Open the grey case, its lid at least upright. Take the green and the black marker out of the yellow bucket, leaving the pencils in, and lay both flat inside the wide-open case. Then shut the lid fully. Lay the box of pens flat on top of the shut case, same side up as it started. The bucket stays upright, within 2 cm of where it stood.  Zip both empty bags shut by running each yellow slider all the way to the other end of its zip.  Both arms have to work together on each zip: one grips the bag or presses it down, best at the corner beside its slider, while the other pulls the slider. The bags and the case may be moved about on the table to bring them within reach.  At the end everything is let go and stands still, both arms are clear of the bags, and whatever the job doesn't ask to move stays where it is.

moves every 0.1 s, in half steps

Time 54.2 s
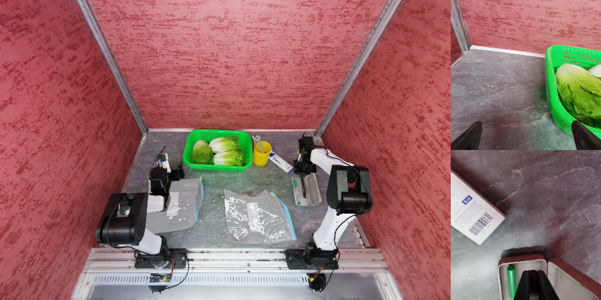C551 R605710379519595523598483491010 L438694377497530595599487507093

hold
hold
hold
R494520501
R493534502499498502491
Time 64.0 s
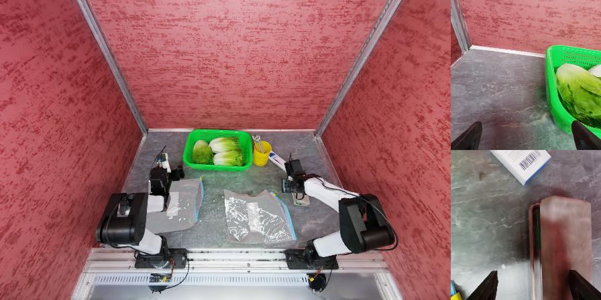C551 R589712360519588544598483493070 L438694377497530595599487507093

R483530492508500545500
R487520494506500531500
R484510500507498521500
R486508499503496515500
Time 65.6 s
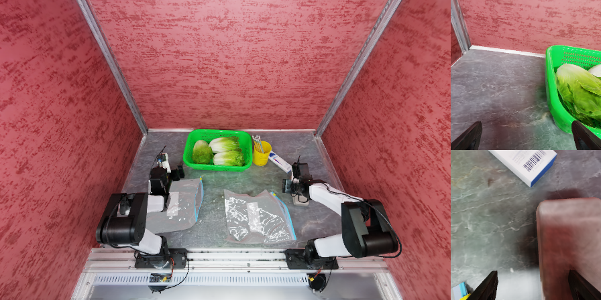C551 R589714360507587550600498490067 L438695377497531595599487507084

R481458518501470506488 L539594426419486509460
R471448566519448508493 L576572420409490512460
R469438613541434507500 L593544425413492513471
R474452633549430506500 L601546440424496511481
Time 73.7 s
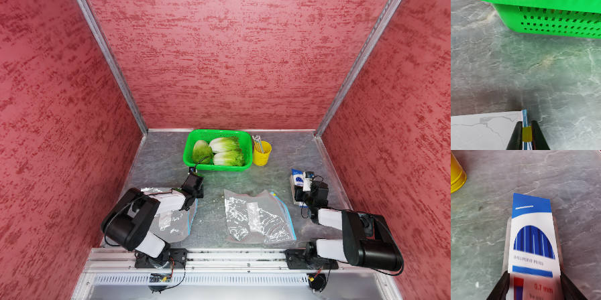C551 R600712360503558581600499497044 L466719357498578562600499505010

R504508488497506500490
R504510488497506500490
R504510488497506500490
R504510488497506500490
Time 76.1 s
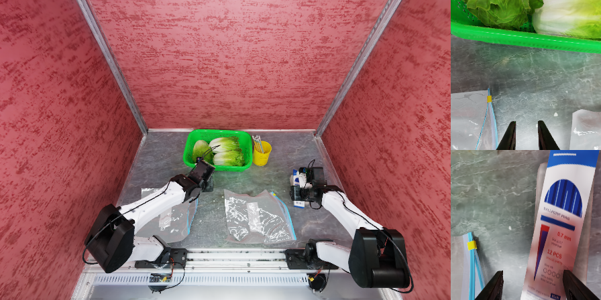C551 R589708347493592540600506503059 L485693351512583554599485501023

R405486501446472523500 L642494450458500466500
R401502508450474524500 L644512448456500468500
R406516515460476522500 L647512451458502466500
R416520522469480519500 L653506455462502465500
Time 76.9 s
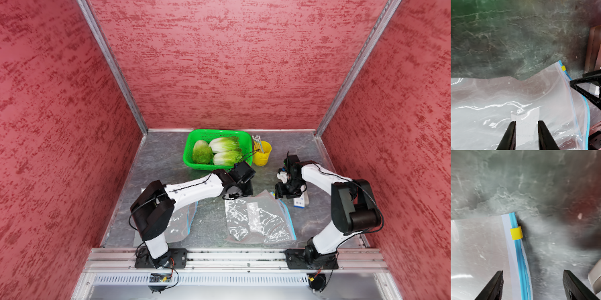C551 R574715345482598498597518513059 L530697339542588523590456500023

R480476545520496511500 L533548491488500496500
R480476545520496511500 L517526498494498498500
R478476547520496511500 L506512499
R480476545520496511500 L503512500
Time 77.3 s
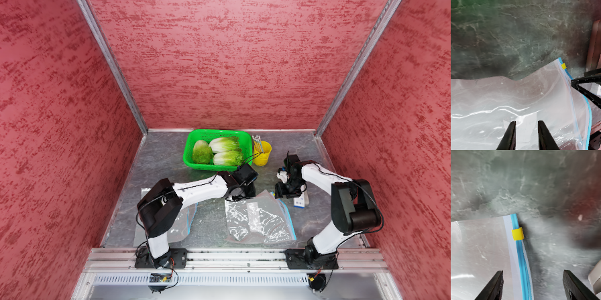C551 R573715346481598499597519513059 L533700339544587521589455501023

R482478542518496509500 L501512498
R485484532515498507500 L500512497
R491490518509498505500 L500512497
R495494509506498502500 L500510497
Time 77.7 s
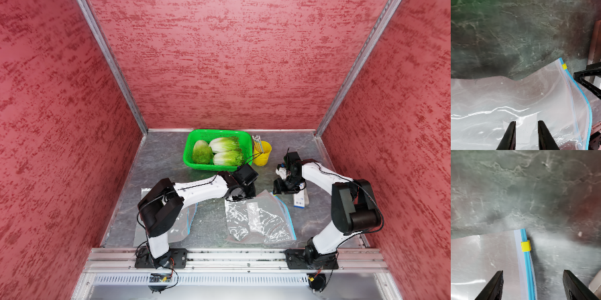C551 R571713350478597505597521515059 L533701339544588520589455502023

R499494504 L498506499
R499496502
hold
hold
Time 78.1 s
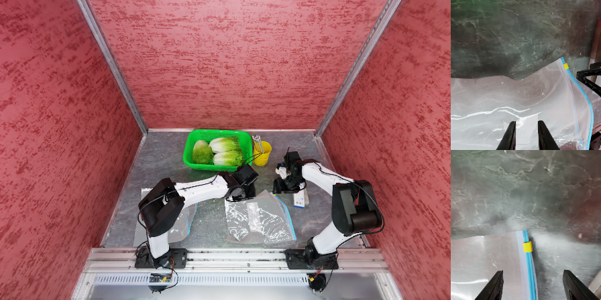C551 R571712351477597506596521516059 L534702339543588520589455502023

hold
hold
R497518500498500499465
R493532499498500499465
R491542498497500498482
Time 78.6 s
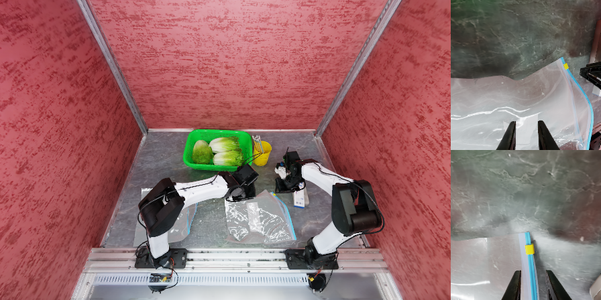C551 R570713352477597508596521518025 L534702339543588520589455502023

R496544492494502498500
R498548486490504497500
R501546486491506495500
R500546487491506495500
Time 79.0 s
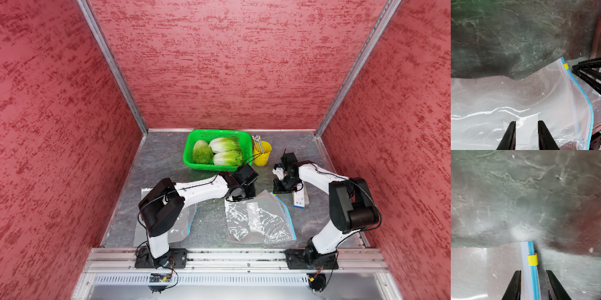C551 R568716352477597508596521519025 L534702339543588520589455502023

R501546486491506495500
R504544485491506495500
R504544485491506495500
R505542484491506495500
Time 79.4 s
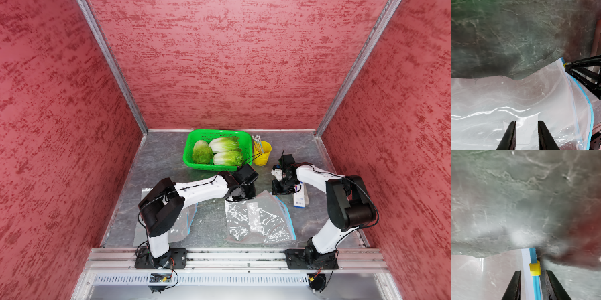C551 R567719352477597508596522519025 L534702339543588520589455502023

R505536484491506495500
R508530483491506495500
R508528483491506495500
R509528482489506494500
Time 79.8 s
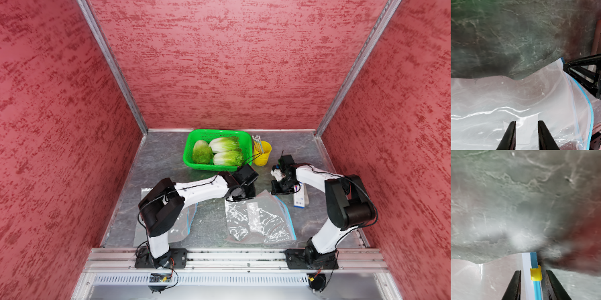C551 R567720353477597508596522518025 L534702339543588520589455502023

R511528480489506494500
R509522482491504495500
R507514488492502497500
R507512488494502498500
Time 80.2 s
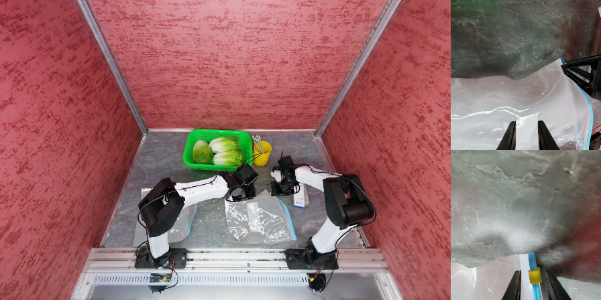C551 R567722352477597507596521517025 L534702339543588520589455502023

R506512489494500498500
R506512489494500498476 L495500496500500500476
R506512489494500498476 L489502494500500500476
R509512489494500495490 L489502494500500500492
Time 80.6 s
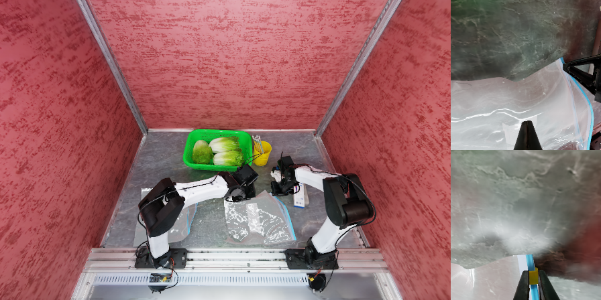C551 R567722352476597506596523516010 L533703338543588519590456503000

R509510489495500496491 L492498494
R507498491495500496491 L498490499
R506484492 L500488500
R497484498497512498491 L500488500
R486484504497526498491 L500488500
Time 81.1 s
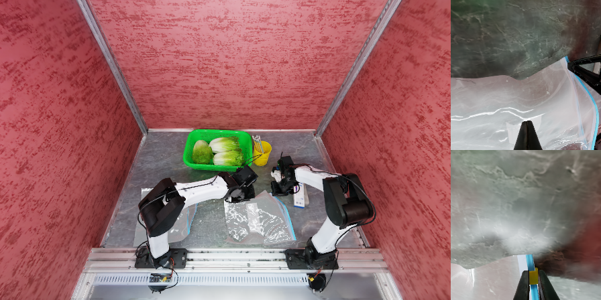C551 R567722352477597506597522514010 L532703338542589519590457503000

R477486513498536496491 L500488500
R468486518498544499491 L502488501
R463486524502546501491 L502490501
R458486530503548502491 L503496502
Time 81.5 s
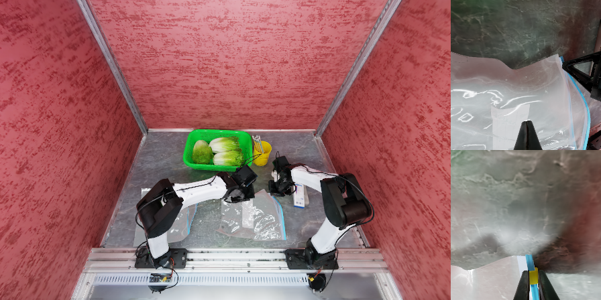C551 R565722352483598507598517496010 L532702338543588520590456503000

R466492529503536505491 L503500500
R473498527505524507491
R479502527507512508491 L502520501
R480506525508506506491 L502540501
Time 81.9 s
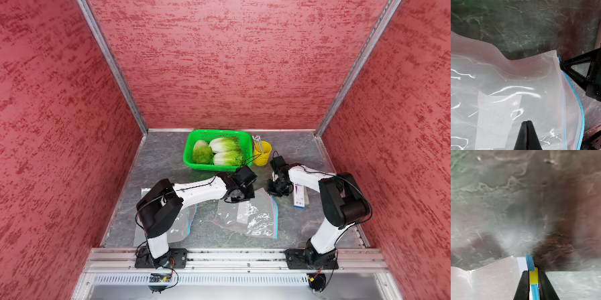C551 R563722352485599508597516484010 L532703338544588520589455502000

R482506526509504507491 L498554499498500503500
R482504526509502507491 L497560498496500505500
R482504526509502507491 L500550500496500505500
R482504526509500507491 L494550495493500509500
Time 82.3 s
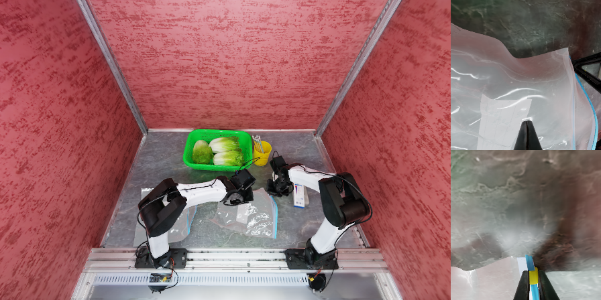C551 R563722352485599508597516483010 L531708337543588520590456503000

R482504526509500507491 L491546495491500511500
R482504526509500507491 L488546493490500513500
R482504526509500507491 L491542493492500514500
R482504526509500507491 L487542490492500514500
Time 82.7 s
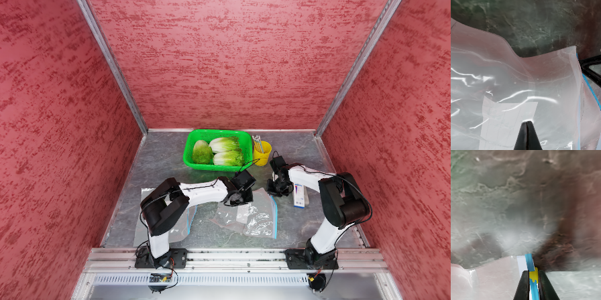C551 R563722352485599508597516483010 L531710337542589518590457503000

R482504526509500507491 L486544489490500515500
R482504526509500507491 L482548491489500517500
R482504526509500507491 L479554488488500518500
R482504526509500507491 L477558487487500520500
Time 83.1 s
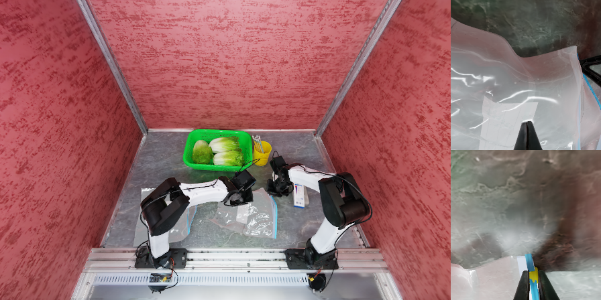C551 R563722352485599508597516483010 L531710337542589518590457503000

R482504526509500507491 L478556485487500520500
R482504526509500507491 L478556485487500520500
R482504526509500507491 L478556485488500518500
R482504526509500507491 L478556485488500518500
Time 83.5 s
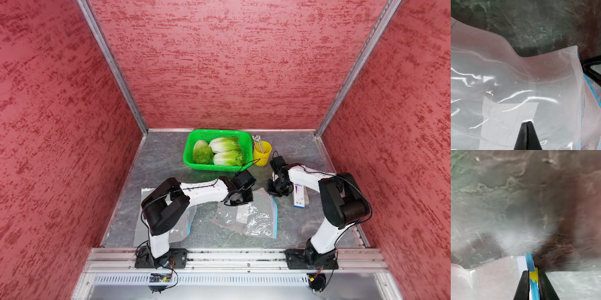C551 R563722352485599508597516483010 L531710337541589518591458503000

R482504526509500507491 L478556485488500518500
R482504526509500507491 L477556487488500518500
R482504526509500507491 L477556487488500518500
R482504526509500507491 L478556485488500518500
R492504507503500502491 L478556485488500518500
R504504485496500499491 L478556485488500518500
R502500468496504499491 L477556487488500518500
R499498450496506499491 L478556485488500518500
R494492424493508499491 L477554487488500518500
R492488397487508497491 L479552488491500518500
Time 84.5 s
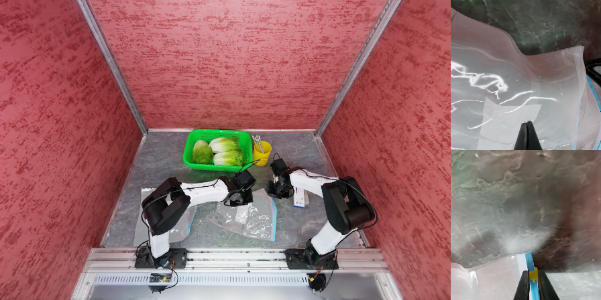C551 R564721350486598514597516480010 L531711336540590515591459504000

R494486398484504498491 L481550492492498517500
R490486387480500499491 L482548496495498516500
R486486374476496501491 L484546500496498515500
R484490372475492503491 L486544504499496514500
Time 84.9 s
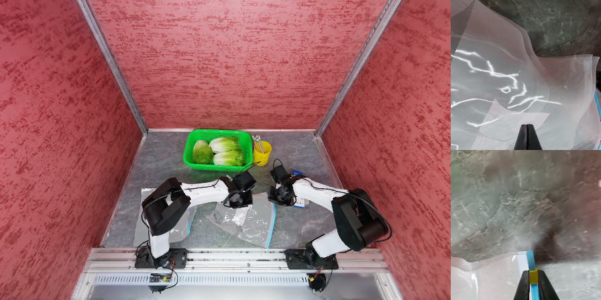C551 R565719342492598518595513472010 L530711332540591511592460503000

R479486363472488506491 L484544513502496514500
R473480354471482508491 L483544525504492514500
R470480364471478508491 L483544535507490513500
R467474359471476510491 L482546545512488514500
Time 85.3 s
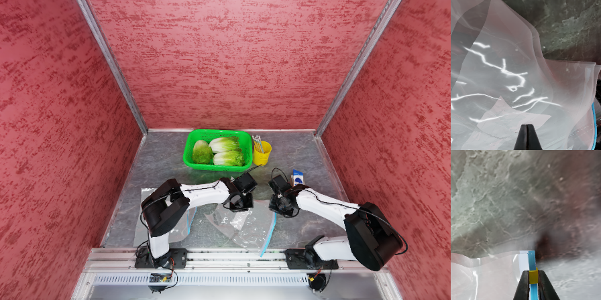C551 R566719330497598518593510465010 L531711327540591502591460502000

R464472356472474513491 L481546559519486515500
R464472369473472514491 L482548568522484515500
R462472368474474517491 L483550576526482516500
R471476372473484514491 L480550571523482516500
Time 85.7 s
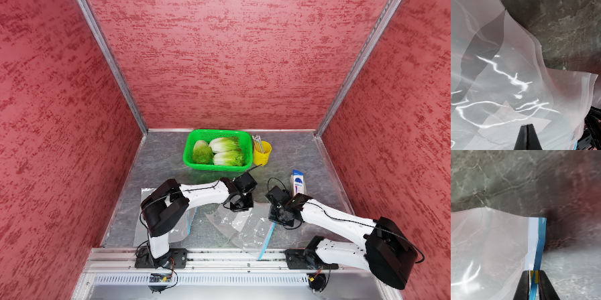C551 R562715318494598518596510472011 L532710327542591503591458502000

R477478372474488513491 L477552561519484518500
R484480382477494510491 L472552554515484520500
R492484414478500508491 L470554545511486522500
R496486428482502506491 L467554538508488522500
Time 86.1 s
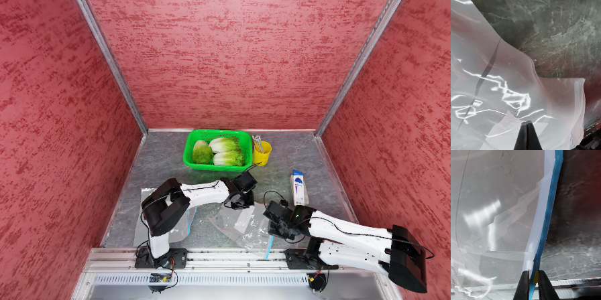C551 R558713305490598514596513477011 L533710331543590509590457502000

R500488436485502503491 L468554531505488522500
R499488433485502503491 L466554529505490522500
R504490444485502503491 L466554529505490522500
R504492450485500503491 L468554528505490522500
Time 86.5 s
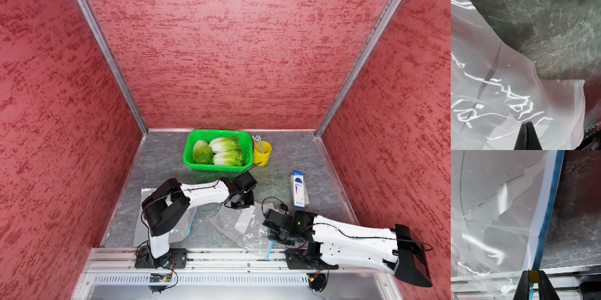C551 R556712300488598515596515478011 L533710331543590509590457502000

R505492453485496503491 L468554528505490522500
R505492453483494502491 L466554527504490521500
R505492453483492502491 L466554527504490521500
R503492451483488502491 L466554527505490522500
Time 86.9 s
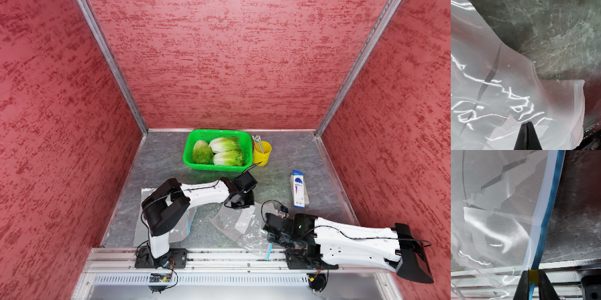C551 R556712298487598515596516479011 L533710331543590509590456502000

R501492450485486503491 L466554527505490522500
R502492456485488503491 L466554527504490521500
R500492462483492505491 L467554525503490522500
R501494467483494505491 L469554524503490522500
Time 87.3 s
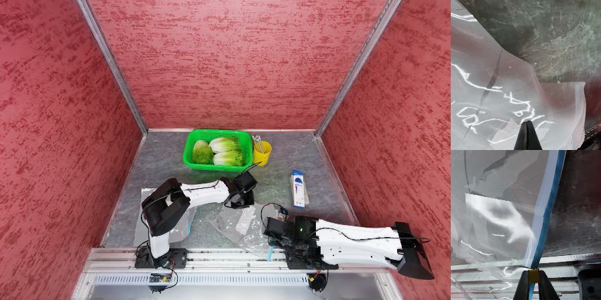C551 R556711296488598515597515481011 L533710332543590510590457502000

R499494469483494505491 L469554524504490521500
R499494469483494505491 L469552524502490520500
R499494469483494505491 L469552524504490521500
R501496470485494503491 L469554524504490521500
R500496472485494503491 L469554524503490522500
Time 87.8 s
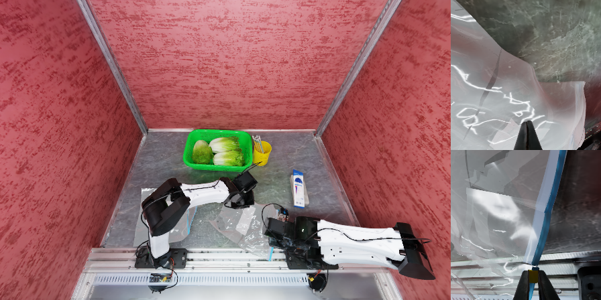C551 R556711295486598514597516482011 L533710332543590510590457502000

R499498476486496502491 L467554525503490522500
R499500479487496500491 L467554525503490522500
R501500480487496500491 L467554525503490522500
R501500480487496500491 L467554525503490522500
R501500480487496500491 L467554525503490522500
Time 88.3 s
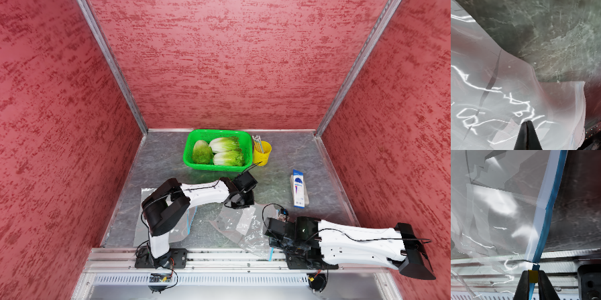C551 R556711294486598513597517482011 L533710332543590510590457502000

R502500488493498499491 L483498515501494511500
R502500497497500498491 L500444503500498500500
L501430524510492497500
L504422544521488493500
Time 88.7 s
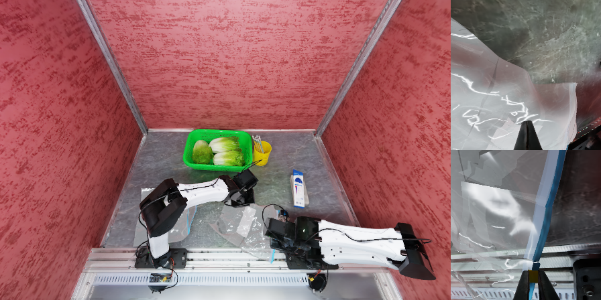C551 R557711292487599509598515483010 L533705333544589512590456502000

R492500532504504501491 L502444540518488497500
R488500560506504502491 L495474529512490502500
R485500583508504503491 L495492519505494504500
R481500595510500503491 L496494515505496504500
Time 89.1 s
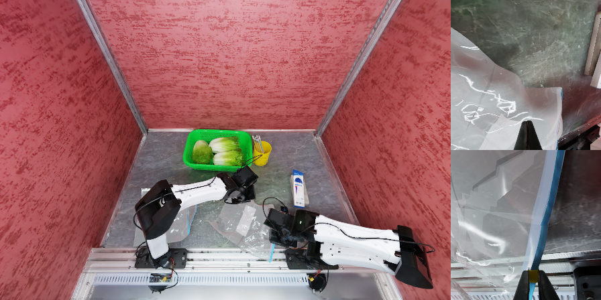C551 R557712297488599505597513479010 L533700335545588518589454502000

R479498601515496504491 L497494513
R475496605518492507491 L497494513
R470494612522490507491 L498496512
R467492619525490507491 L498498509
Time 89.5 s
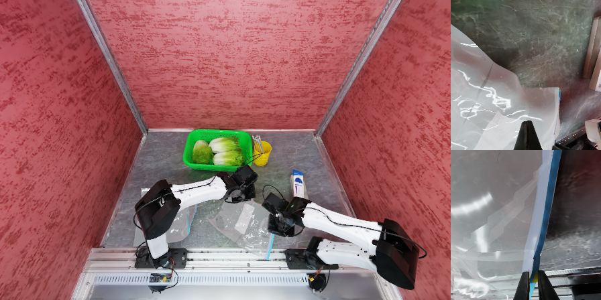C551 R558713306491600499597508477010 L533699337544587520589454502000

R467490599527490508491 L498504503
R471488579528490510491 L498506499
R477488558527492508491 L500506497
R486488550523498503491 L501504498
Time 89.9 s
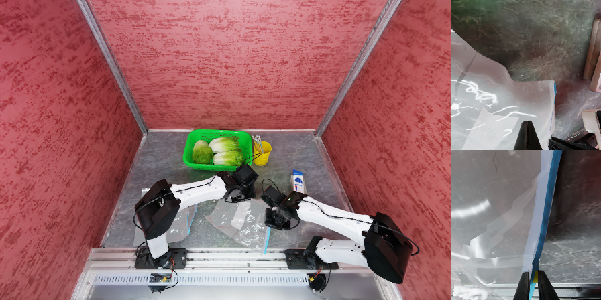C551 R555714311487599501597513481010 L533699337544588520589455503000

R490488548523500500491 L501504498
R493488548523502500491 L501504498
R495490542521502499491 L501504498
R501494534517502498491 L501504498
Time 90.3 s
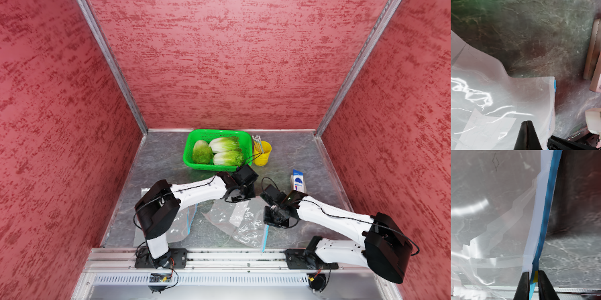C551 R553712314485599506597516482010 L533699337544588520589455503000

R504498524511502496491 L501504498
R506498515507502495491 L501504498
R505500507
hold
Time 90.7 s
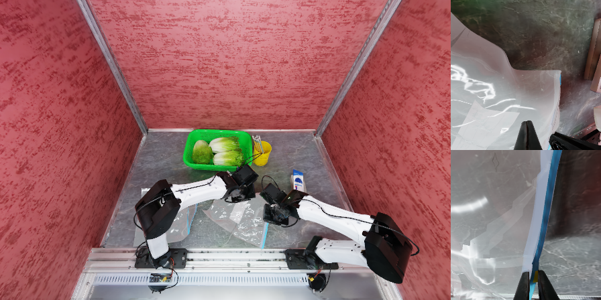C551 R553712317486598511597515483010 L533700337543588520589455503000

R502504497
R501502496
R501502496
R501502496
